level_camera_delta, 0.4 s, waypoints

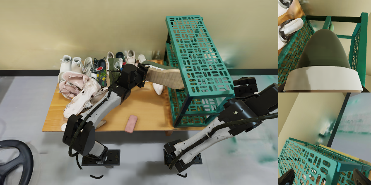R 412 493 317, 49 45 75, 37 67 -64, 93. L 47 661 545, 58 33 75, 17 -94 28, 79. Camera 953, 1 85 53, 100 -1 0

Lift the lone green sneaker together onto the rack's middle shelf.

R500500500500500500501 L613506537499543498459
